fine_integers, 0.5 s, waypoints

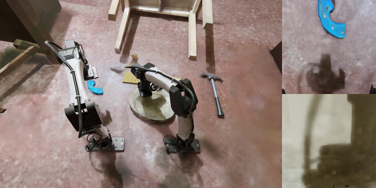R 283 6 82, -5 -1 -100, -97 -26 5, 2. L 287 325 243, 21 9 -97, 34 -94 -1, 91. Camera -162 40 915, 48 -1 -88, 2 -100 2
28312,586,8159,24577,-18921,-429,241,28655,32507,24258,-30239,-5358,-3471,9053

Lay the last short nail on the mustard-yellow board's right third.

28983,853,9814,24772,-19205,-155,0,28657,32503,24259,-30249,-5330,-3487,9155
